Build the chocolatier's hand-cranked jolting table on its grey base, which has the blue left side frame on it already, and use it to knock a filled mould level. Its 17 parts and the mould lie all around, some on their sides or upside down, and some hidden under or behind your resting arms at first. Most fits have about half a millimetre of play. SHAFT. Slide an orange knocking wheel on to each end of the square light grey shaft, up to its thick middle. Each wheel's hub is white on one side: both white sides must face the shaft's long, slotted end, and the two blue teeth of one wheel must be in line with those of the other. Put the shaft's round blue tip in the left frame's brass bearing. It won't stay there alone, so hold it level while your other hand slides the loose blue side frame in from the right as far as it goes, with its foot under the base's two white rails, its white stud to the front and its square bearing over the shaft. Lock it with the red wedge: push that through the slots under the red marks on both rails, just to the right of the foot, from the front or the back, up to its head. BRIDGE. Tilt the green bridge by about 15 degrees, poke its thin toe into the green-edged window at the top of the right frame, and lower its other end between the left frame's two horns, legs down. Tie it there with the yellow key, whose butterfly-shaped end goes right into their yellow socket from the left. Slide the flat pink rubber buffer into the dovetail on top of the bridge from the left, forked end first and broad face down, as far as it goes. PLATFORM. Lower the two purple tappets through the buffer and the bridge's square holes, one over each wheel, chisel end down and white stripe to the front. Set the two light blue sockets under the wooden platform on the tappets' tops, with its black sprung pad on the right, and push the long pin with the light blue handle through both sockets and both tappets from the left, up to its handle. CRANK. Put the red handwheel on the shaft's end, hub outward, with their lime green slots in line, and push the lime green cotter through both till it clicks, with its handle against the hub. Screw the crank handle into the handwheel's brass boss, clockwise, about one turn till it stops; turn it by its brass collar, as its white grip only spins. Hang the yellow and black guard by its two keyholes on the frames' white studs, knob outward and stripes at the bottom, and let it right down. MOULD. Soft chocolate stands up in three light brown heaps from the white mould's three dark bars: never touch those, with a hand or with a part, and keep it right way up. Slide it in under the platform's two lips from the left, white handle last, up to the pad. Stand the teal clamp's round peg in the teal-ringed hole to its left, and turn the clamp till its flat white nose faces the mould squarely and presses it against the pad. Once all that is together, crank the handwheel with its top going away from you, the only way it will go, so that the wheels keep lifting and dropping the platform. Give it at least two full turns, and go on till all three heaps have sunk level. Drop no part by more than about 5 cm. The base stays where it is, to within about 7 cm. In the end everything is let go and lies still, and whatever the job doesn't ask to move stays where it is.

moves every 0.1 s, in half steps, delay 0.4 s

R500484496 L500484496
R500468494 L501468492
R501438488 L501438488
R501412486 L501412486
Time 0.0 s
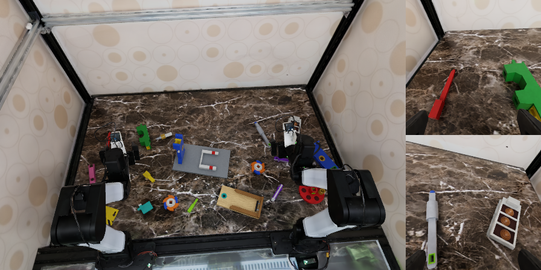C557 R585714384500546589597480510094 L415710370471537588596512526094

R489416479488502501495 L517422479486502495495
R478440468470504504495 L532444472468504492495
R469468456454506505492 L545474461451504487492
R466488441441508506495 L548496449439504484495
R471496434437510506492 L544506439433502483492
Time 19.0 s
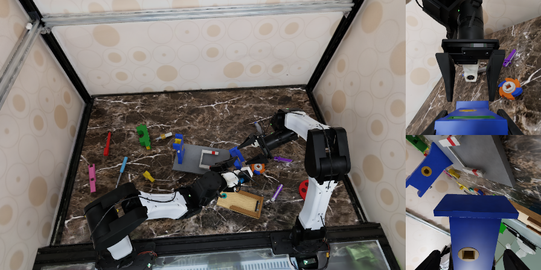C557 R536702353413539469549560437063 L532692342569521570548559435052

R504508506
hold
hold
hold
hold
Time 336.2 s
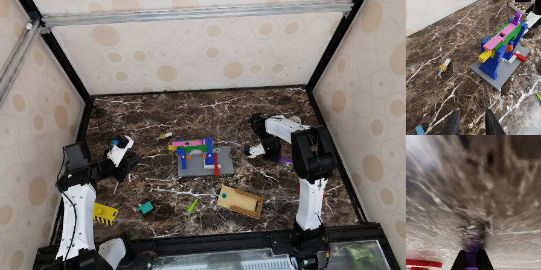C557 R580732365544589491518501598012 L443684344560551562572499431028

R500480502
R500466500
R500452496
R503442490
R503434486
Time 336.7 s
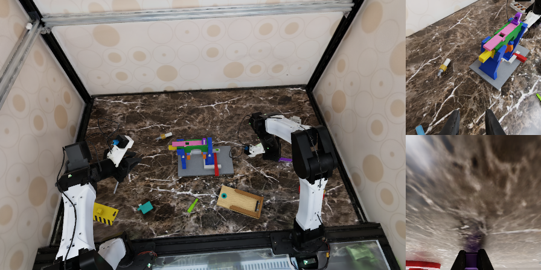C557 R579732367544590493518499598012 L443684344560551562572499431028

R503444486
R503458486
R503472484
R503478486
R503480488
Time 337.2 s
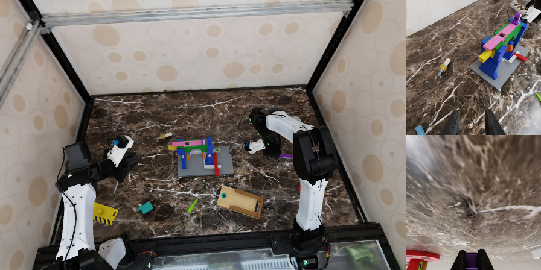C557 R579725368544590493518498598012 L443684344560551562572499431028

R503480490
R503482492
R500488494
R500496496
hold
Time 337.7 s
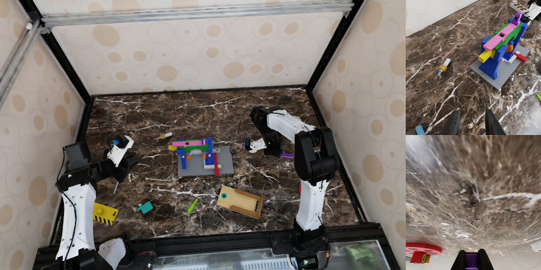C557 R579723367544589492518500598012 L443684344560551562572499431028

hold
hold
R473500514509502513490
R446498530516504525490
R400486553531506546490
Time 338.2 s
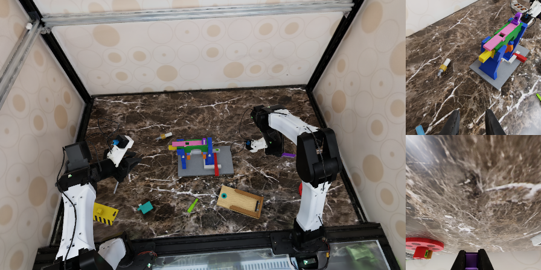C557 R580721366544590492518499598012 L443684344560551562572499431028

R360472576542506565490
R336454585547504577490
R327440588548502582490
R326426580544498583490
R324414576540494585490
R325396566538490585490
R328380558538486585490
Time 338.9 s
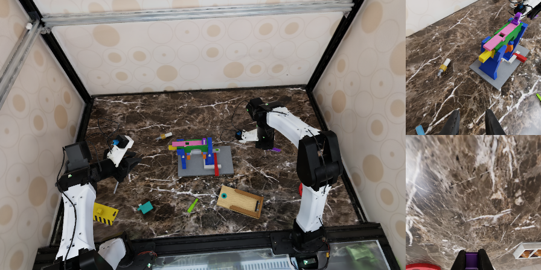C557 R560717376515598510523487597012 L443684344560551562572499431028

R331366542534480585490
R333354530532476584490
R335348511526472582490
R336348493520468580490
R338352467511462577490
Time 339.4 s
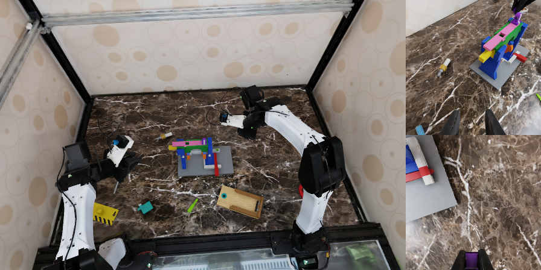C557 R530700384468591528525479595012 L443684344560551562572499431028

R341356449503458574490
R347370423489456567490
R352384403480454563490
R376420407476456550490
R401456419475462540490
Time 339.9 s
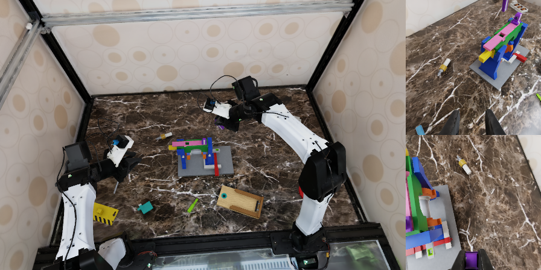C557 R506682380435572525517483597012 L443684344560551562572499431028

R435490455482474529490
R457510485490484521490
R468516500495490516490
R474514504497492514490
R474504506501492514490
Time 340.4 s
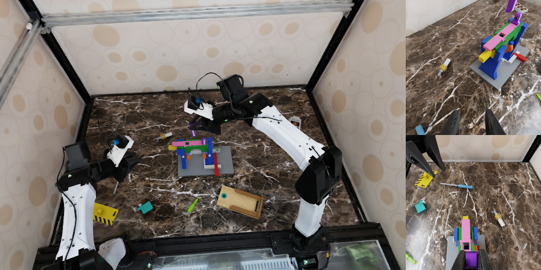C557 R487668363417556500499498600012 L443684344560551562572499431028

R476502506501492512490
R476502506501492512490
R476502506501492512490
R479502507501494510490
R486498505503496508490
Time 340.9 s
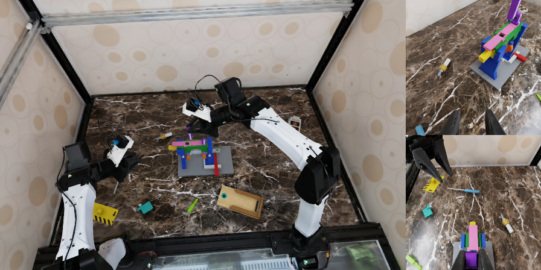C557 R486670362416554498498500600012 L443684344560551562572499431028

R490494501504498506490
R494496502
hold
hold
hold
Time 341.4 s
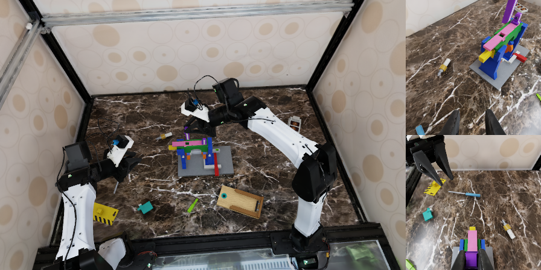C557 R483670363413550495495500600012 L443684344560551562572499431028

hold
hold
hold
hold
R502506498496500498490
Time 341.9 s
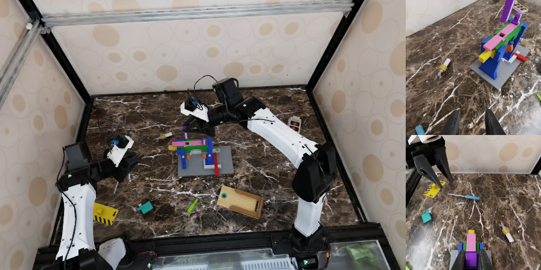C557 R483670363413549496495499600012 L443684344560551562572499431028

R500512496494500498490
R502516496494500498490
R502522496494498498490
R500522498
R498518500
R498518502
R498516502
R498512504
R498508504
R498504504
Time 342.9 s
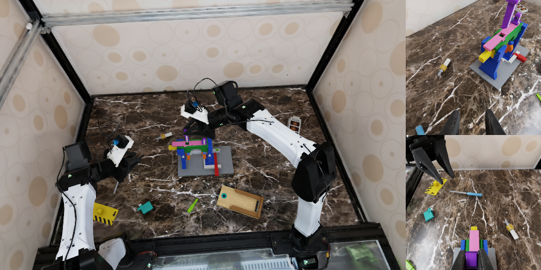C557 R483674362414551494495503600012 L443684344560551562572499431028

R498504502
hold
hold
hold
hold
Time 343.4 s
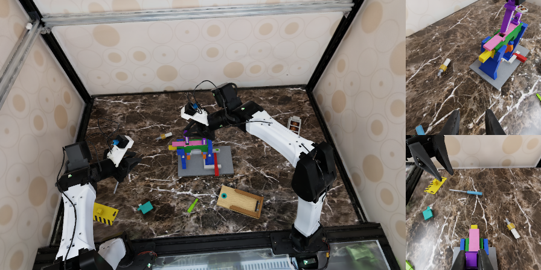C557 R483676362414551494494503600012 L443684344560551562572499431028

hold
hold
hold
hold
hold
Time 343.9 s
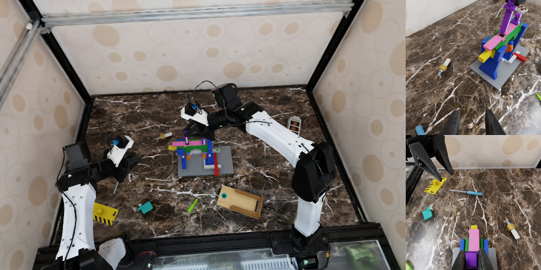C557 R483676362414550494494502600012 L443684344560551562572499431028

hold
R504504502
R504508504
R504510502
R502510502
R500514502
R500516502
R500514502
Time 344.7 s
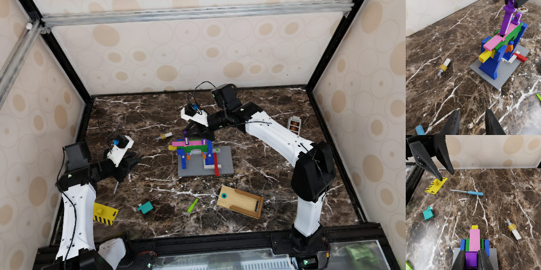C557 R483677362414550493493503600012 L443684344560551562572499431028

R502516500
R502520500
R502520500
R502518500
R502520500
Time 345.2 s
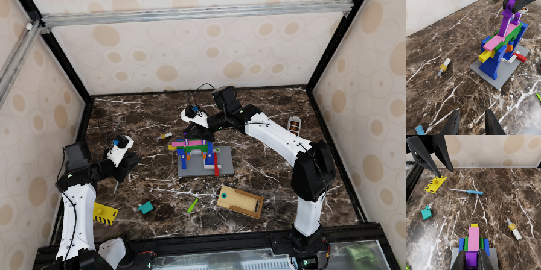C557 R483679363413549493494502600012 L443684344560551562572499431028

R502520500
R500520500
R500522500
R500520500
R502520500
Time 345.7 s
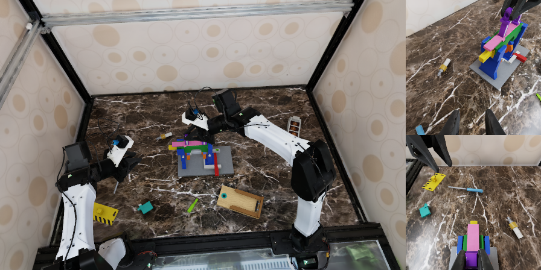C557 R483683363413549493493502600012 L443684344560551562572499431028

R502518500
R502518500
R502518500
R502522500
R500522500
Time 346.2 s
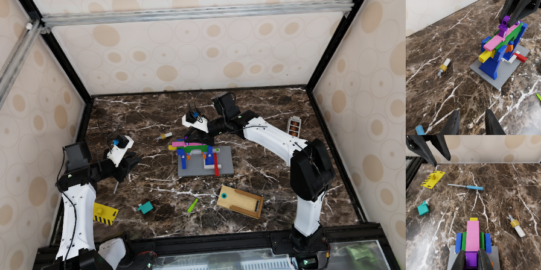C557 R483686363413549493493502600012 L443684344560551562572499431028

R500520498
R500518500
R502512500
R502510500
R502510500
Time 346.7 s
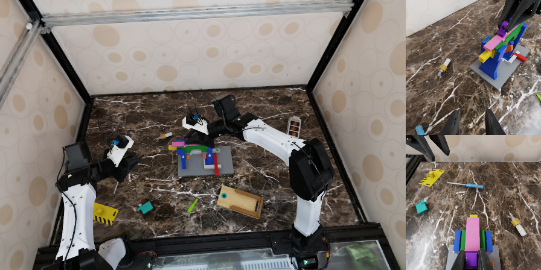C557 R483689363413549493493502600012 L443684344560551562572499431028

R502510500
R502510500
R502510500
R502508502
R502508500
R502508500
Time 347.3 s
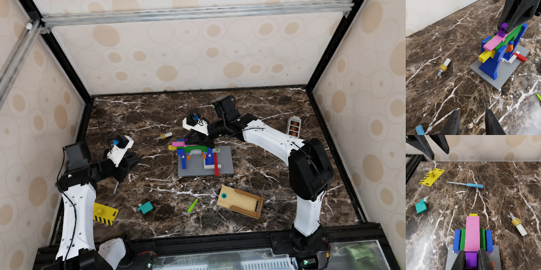C557 R483690363413549493493502600012 L443684344560551562572499431028

R502508500
R502508502
R502508502
R502508500
R502506500
R502506500
R502506500
R502506500
R502506500
R502506500
R502506500
R502506500
R502506500
R502506500
R502504500
R502504500
R502504498498502498514
R500504498498502498511
R508498499498500498509
R512484499
R520472499
R524468498
R528464498
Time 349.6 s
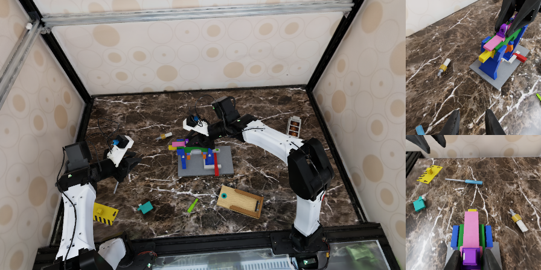C557 R484692363414551494495503600022 L443684344560551562572499431028

R530462498
R528458498
R528456498
R526454498
R524452498504500504500
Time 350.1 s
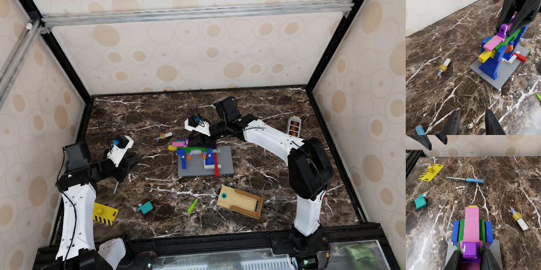C557 R486692363414551493493503600022 L443684344560551562572499431028

R518452497506500506500
R512452497506500506500
R508452499507500509500
R508454499507500509500
R508452499507500509500
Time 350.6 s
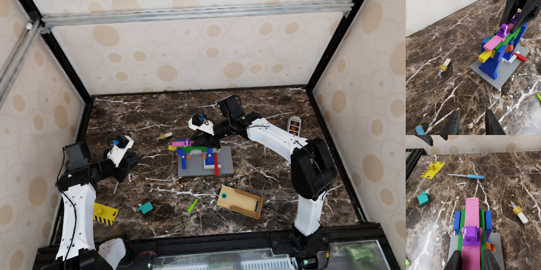C557 R489692363415552492494506600022 L443684344560551562572499431028

R508454497507498509500
R504454498507498509500
R498458500509498509500
R494464502509496509500
R492474501508496507500
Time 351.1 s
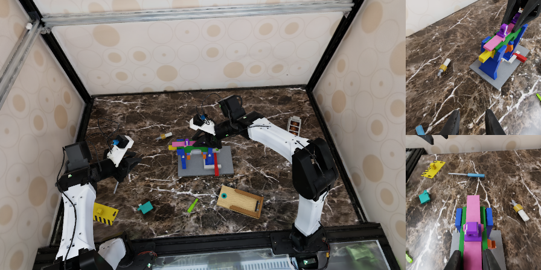C557 R491692363416553492495507600022 L443684344560551562572499431028

R492484503506496506500
R492486503504498506500
R494488504504498504500
R494490504
R496494504
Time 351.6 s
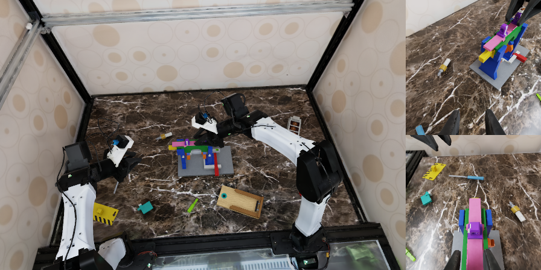C557 R491688362415552493494504600022 L443684344560551562572499431028

hold
hold
R500504500
R500504500
R500504500
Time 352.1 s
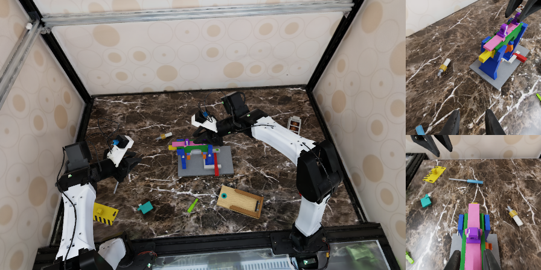C557 R491686363414550493494502600022 L443684344560551562572499431028

R500504500
R500504500
R500504500
R500504500
R500504500
R506500498498502500500 L528498500498510504500
R512496501 L556496502496522506500
R524488500500508500500 L600492497491540509500
R538480501500510500500 L625488493487552513500
R556470498500516500500 L637496484485556519510
R566462499502518500500 L636508475484556523510
R591460492500526500500 L630532471486554529522
R609460488498534498500 L626548475490554533517
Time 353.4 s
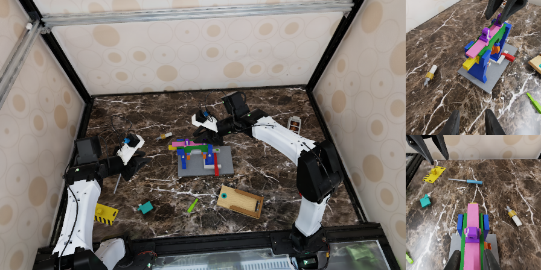C557 R493684363413550495495501600022 L460682344571556543553499415030

R630474479496544496500 L620560470493552538526
R640484474494550494500 L617562468497550538517
R641514466491556491500 L611562466504546534524
R641536466489560491500 L607562467506542530515
R635562461485564491500 L601568467508538525517
